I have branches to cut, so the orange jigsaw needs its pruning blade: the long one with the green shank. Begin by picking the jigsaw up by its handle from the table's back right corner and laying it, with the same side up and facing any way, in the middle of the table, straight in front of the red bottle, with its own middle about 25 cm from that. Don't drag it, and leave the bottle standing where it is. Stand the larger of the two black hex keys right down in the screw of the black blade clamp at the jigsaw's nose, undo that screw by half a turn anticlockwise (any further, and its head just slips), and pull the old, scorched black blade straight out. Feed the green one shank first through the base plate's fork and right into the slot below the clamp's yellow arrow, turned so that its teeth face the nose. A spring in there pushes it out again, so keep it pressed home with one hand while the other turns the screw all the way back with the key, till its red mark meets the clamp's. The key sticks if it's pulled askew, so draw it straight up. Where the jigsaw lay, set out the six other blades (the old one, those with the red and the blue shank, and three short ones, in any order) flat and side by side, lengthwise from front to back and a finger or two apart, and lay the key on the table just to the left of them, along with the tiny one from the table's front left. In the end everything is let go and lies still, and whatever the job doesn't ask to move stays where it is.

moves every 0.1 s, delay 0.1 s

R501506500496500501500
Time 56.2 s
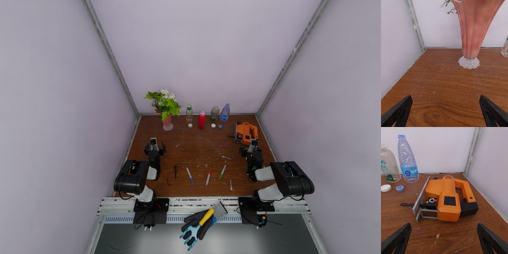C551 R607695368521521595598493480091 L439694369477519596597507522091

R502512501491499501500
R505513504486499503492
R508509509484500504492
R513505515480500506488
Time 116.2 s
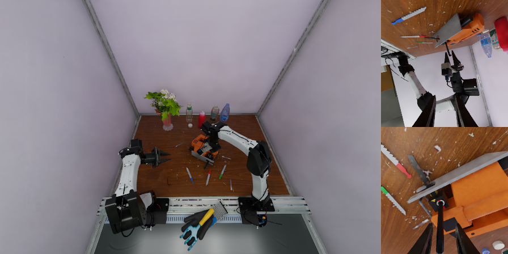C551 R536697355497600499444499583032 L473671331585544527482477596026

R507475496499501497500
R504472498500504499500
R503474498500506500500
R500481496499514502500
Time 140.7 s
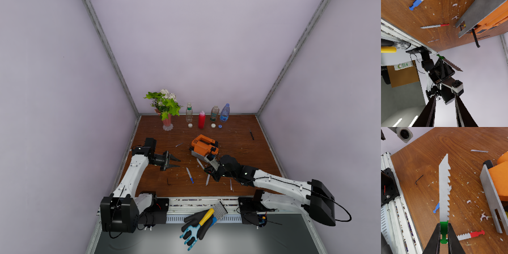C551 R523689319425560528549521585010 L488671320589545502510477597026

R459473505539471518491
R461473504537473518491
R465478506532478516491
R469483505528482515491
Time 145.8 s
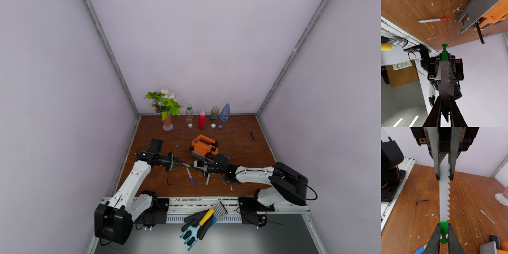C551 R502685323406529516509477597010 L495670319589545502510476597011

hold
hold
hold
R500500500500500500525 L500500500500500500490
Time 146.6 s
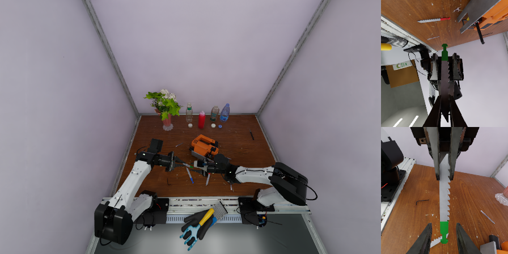C551 R502685323406529516509477597034 L495670319589545502510476597011

hold
R504500498
R508501497499499499500
R517502495499498496500
R525506492498496493500
R533510492497495488500
R537515492496493483500
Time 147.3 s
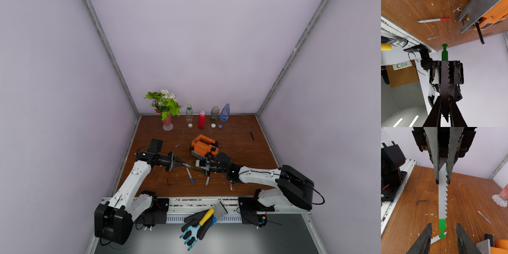C551 R506682323406529516509475596034 L495670319589545502510476597011

R537517495495491477500
R534513498495489474500
R532507501496487472500 L499503499505502504490
R534506499495486470500 L499507499509505509490
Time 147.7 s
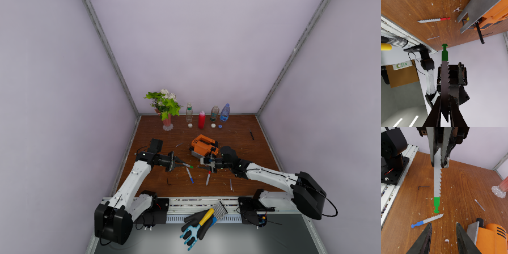C551 R515680326411545513501473596034 L495670319589545502510476597011

R537508498494485467500 L500510498519510517490
R540512498493485464500 L500511498527515524490
R543517502492485461500 L501510500537519530490
R547518506493485459500 L501511502544522534490
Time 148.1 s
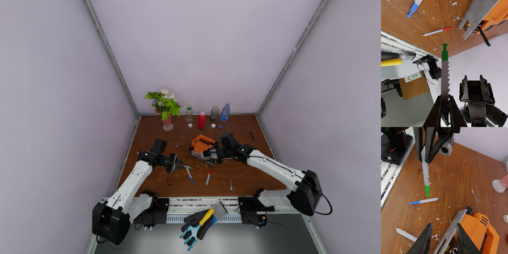C551 R521674333425566507484472594034 L497674316581559500526463589011

R549522515493485457500 L502513502548523535490
R550524521493484456500 L503513505551523534490
R548528526494485457500 L505513509553522532490
R546529528494486458500 L508513514555522530490
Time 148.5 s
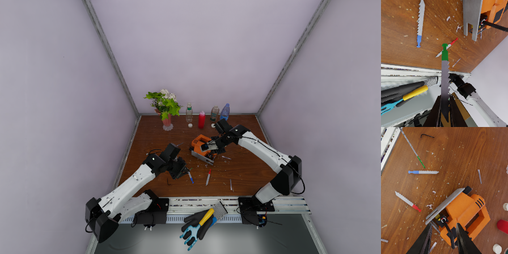C551 R529674345452588502464479591034 L500679310560580508564446554011

R540530523494488465500 L511516515555521527490
R533529519494491471500 L512517515554520525490
R526529507493494480500 L516516516553518521490
R519527500493497486500 L520514517551517518490
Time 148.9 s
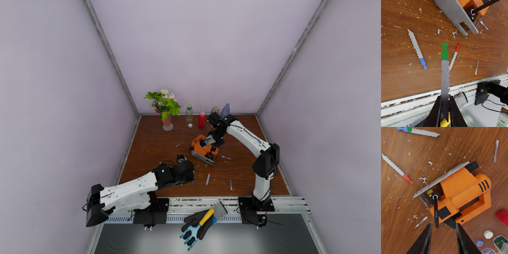C551 R535681357480598501451489586034 L505688307544584532588453504011

R516523494493498491500 L523514517549515514490
R514520491493499493500 L526513516546515512490
R512519490492500494500 L527514516541513508490
R511517491493500495500 L528514516537511505490
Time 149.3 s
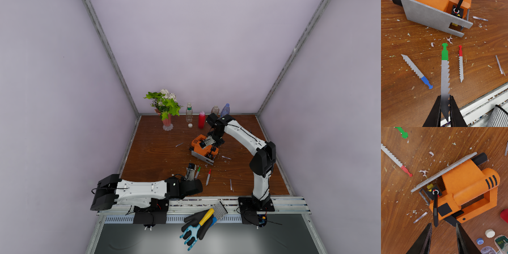C551 R537684358486599500449492585034 L510700307539574555591477467011

R509514492493500496500 L527515518530508502490
R509514492493500496500 L527515520524506499490
R509513492493500496500 L525512522517504497490
R509513492493500496500 L522511523513503497490
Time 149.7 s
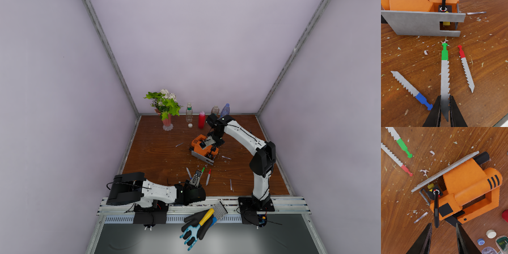C551 R537685358486599500448493585034 L515712309539564567588497452011

R509512492493500496500 L518505524509500496490
R507510492494500497500 L514503522507499497490
R504505493496500498500 L510499517505499497490
R502501495 L507498513504499498490
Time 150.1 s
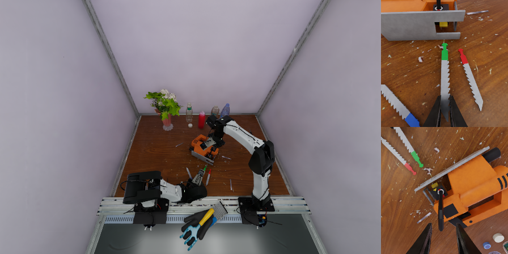C551 R539688357489599495448498586034 L518717315539560570587500451011

R500499497 L505497509503499498490
L504497506
L503498505
L502498505
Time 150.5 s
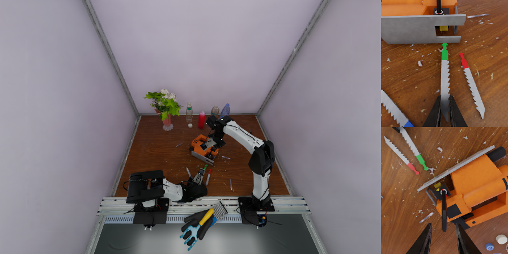C551 R540688356490599494448500586034 L519717316540558571587500451011

L502498505
L502498505
L502498505
L502498504
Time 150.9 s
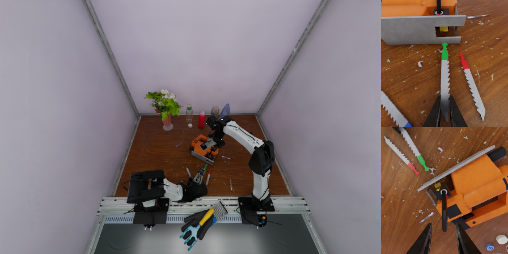C551 R540689356490599494448500586034 L519717317540558571587500451011

L502497502
L502497502
L502497501
L501498501
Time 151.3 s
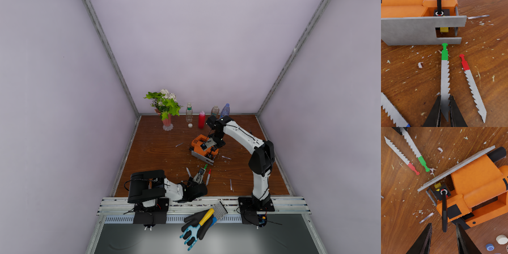C551 R540689356490599494448500586034 L520717317540557571587500451011

hold
hold
hold
hold
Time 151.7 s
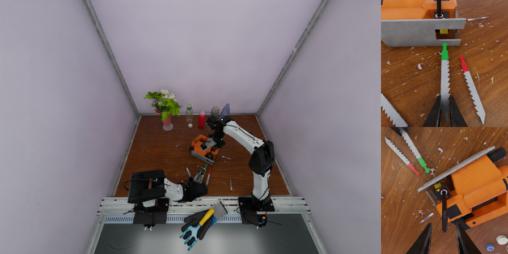C551 R539689356490599494448500586034 L520717317540557572587500451011

R499505502 L501500502
R497510504502500501500 L502501504
R496516503 L503501506
R495519504503500502500 L503500507
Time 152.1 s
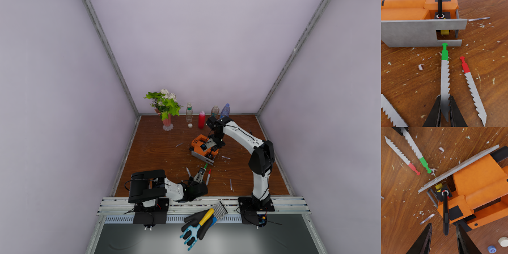C551 R540691356491599493448502586034 L520717318539557572588501452011

R496515504503501502500 L504500504
R495509504503500502500 L504500500
R495502505503500502500 L504501498
R495498505503500502500 L503501498
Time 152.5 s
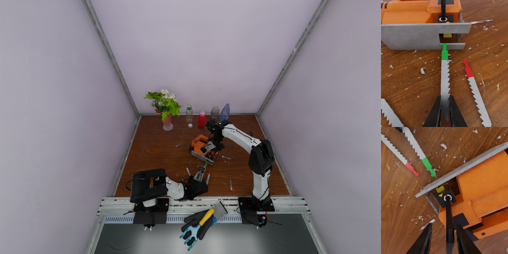C551 R540697355491599492449503586034 L520716320538556574588501453011

R495497503503500502500 L503501498
R496497503 L503502497
R496497503502500501467 L502502497
R497496502502500501467 L502501498
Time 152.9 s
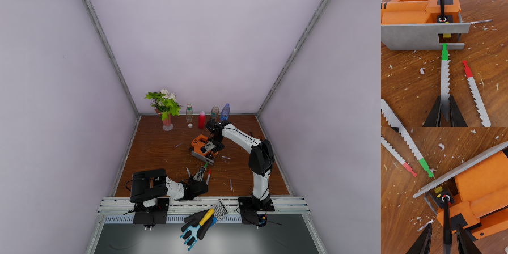C551 R540697356491599492449502586024 L520716320539556573588501453011

R497496501502500501487 L502501498
R498496501502500501493
R498496501501500501492
R498497501501500501492
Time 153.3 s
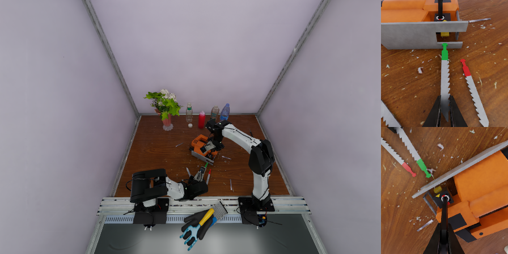C551 R540697356491599493449501586009 L521717320540557572587500452011

R498499501502500498492
R497499501502501495492
R495501500503500494492
R494501500502500494492
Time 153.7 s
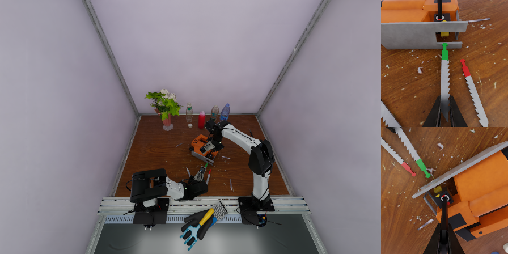C551 R539697355493600495449501586009 L521717320540557572587500451011

R495503501501500496492
R496503502
R497505502
R497505502
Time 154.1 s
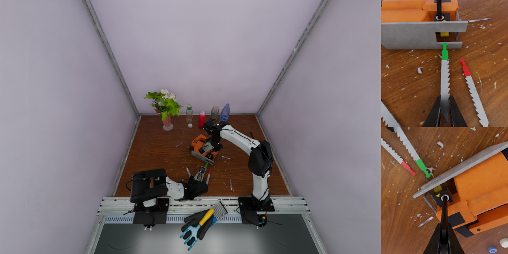C551 R539696355497600498449500586009 L521717320540557572587500451011

R497505502
R497505503
R497506502
R498506502
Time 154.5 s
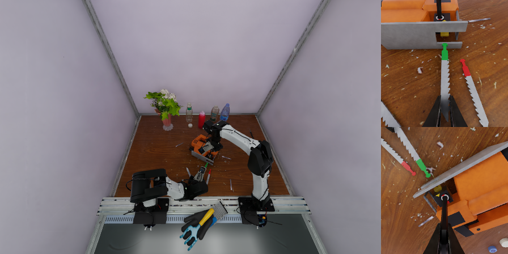C551 R539696355497600497449501586009 L521717320540557572587500451011

R498505502
R498503502
R498501501
hold
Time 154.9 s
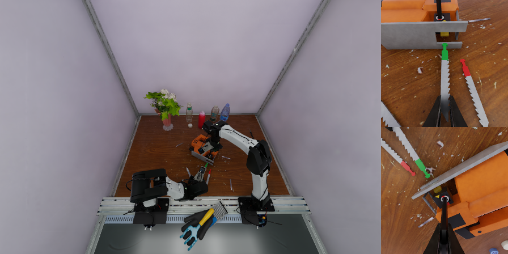C551 R538697355498600496449502586009 L521717320540557572587500451011

hold
L500500501
L501500502
L502499503
L503499505
L504499508
L505500511
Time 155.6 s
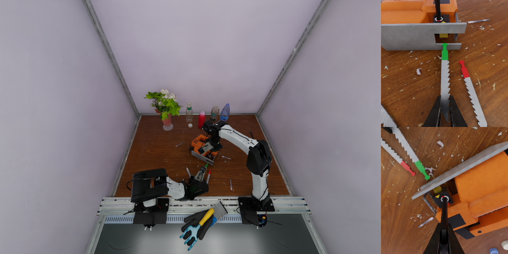C551 R538697355498600496449502586009 L522717320540556572588500452011

L506500512
L507500512
L507500511
L506500511
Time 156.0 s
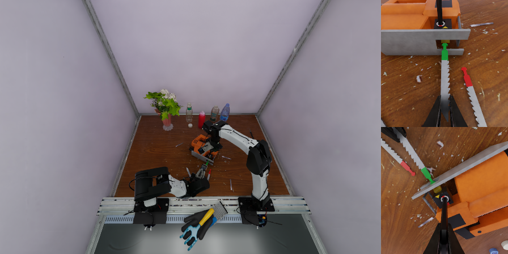C551 R538697355498600496449502586009 L523717324539556573588500453011

L506500510
L506500510
L508500510
L508500511
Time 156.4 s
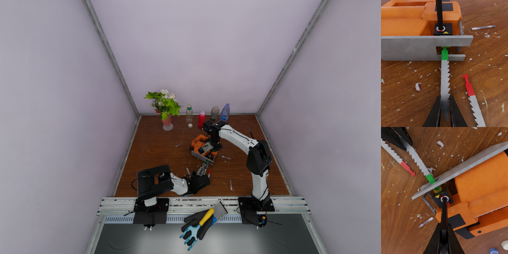C551 R538697355498600496449502586009 L525717327539557573588500453011

L508500512
L507500513
L506500512
L506500511
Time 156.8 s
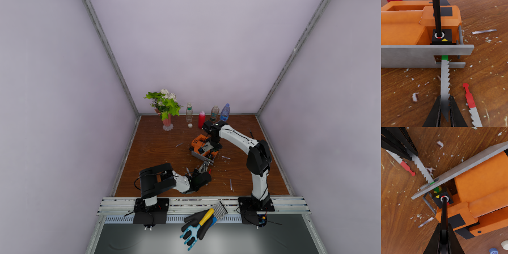C551 R538697355498600496449502586009 L527716331539557573588500453011

L504500509
L503500507
L502500505
L501500503
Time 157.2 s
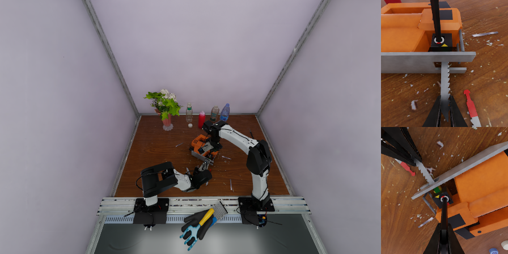C551 R538697355498600496449502586009 L528716333539557572588500452011

L501500503
L501500503
L501500503
L501500502
L501499502
